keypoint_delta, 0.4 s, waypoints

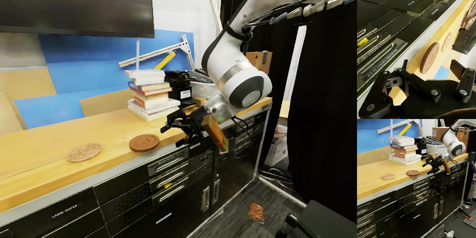R -43 252 430, -85 53 2, -51 -82 -27, 87. Camera 626, -2 38 92, 100 4 0

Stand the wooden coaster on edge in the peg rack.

R489558495435431495505405533
